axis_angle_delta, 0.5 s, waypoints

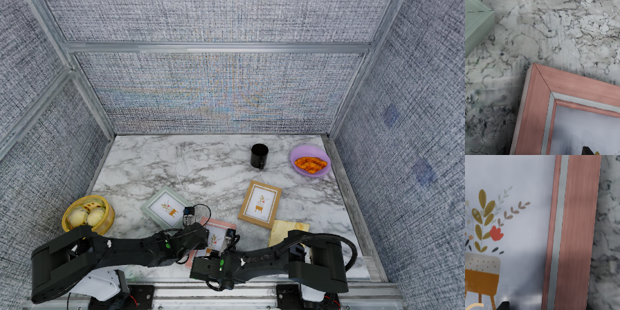R 119 -21 19, 49 10 -87, -17 -96 -20, 49. L 210 61 27, 60 -29 -75, -8 -95 30, 48. Camera -121 -59 890, 64 0 -77, 0 -100 0

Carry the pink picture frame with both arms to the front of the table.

right position: 0.6 -1.0 0.6; rotation: -0.84 -0.46 0.30 5.7; gripper: 4.9
left position: -0.6 1.0 -0.4; rotation: 0.88 0.20 -0.43 6.3; gripper: 4.9
